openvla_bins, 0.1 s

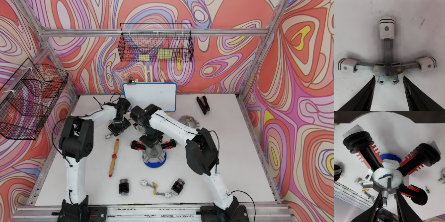R -66 167 850, 0 64 77, 67 -57 47, 27. L -271 118 1015, -14 51 85, 69 -57 45, 54. Camera 881, 0 -64 -77

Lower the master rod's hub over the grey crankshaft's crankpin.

128 126 126 128 128 128 81 128 129 128 128 128 128 159
